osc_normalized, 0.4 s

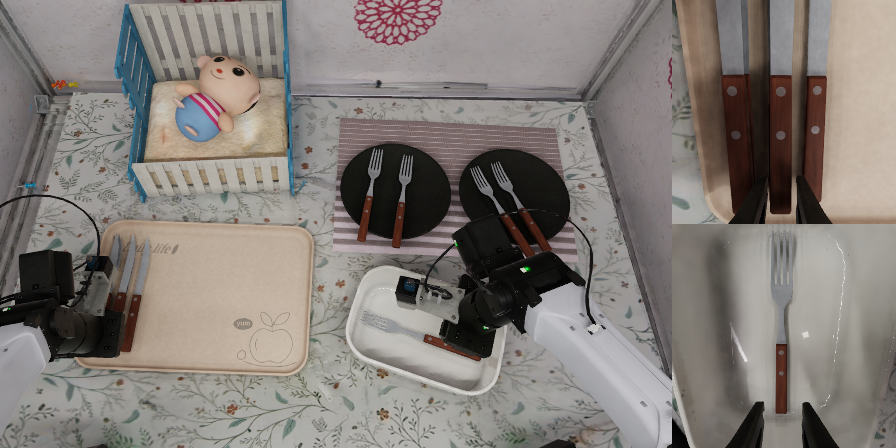R 218 -196 90, 6 18 -98, 94 -33 0, 29. L 224 341 30, 23 -1 -97, -5 -100 0, 22. Camera 5 0 858, 45 -3 -89, -1 -100 3

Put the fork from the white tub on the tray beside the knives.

[0.001, 0.009, -0.197, 0.002, -0.007, 0.001, 0.38, 0.000, 0.002, 0.197, 0.000, 0.002, 0.000, 0.55]
